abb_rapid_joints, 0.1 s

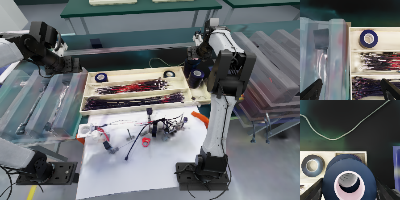R joints -8 135 128 -51 -8 -12, 581 -369 154, 53 6 -85, 10 -99 -1, 80. L joints -8 92 81 -48 -7 -12, 404 273 211, 52 5 -85, 10 -99 0, 94. Camera -72 -104 626, 59 0 -81, 0 -100 0
T_ROB_R: MoveAbsJ [-8.0,135.0,127.8,-51.4,-7.7,-12.0], vmax, fine, tool0;
T_ROB_R: g_MoveTo 80.5;
T_ROB_L: MoveAbsJ [-8.4,92.4,81.1,-48.5,-7.2,-12.4], vmax, fine, tool0;
T_ROB_L: g_MoveTo 94.0;

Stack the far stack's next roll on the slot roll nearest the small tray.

T_ROB_R: MoveAbsJ [-5.4,130.9,128.3,-55.0,-6.2,-9.8], vmax, fine, tool0;
T_ROB_R: g_MoveTo 68.7;
T_ROB_L: g_MoveTo 94.6;
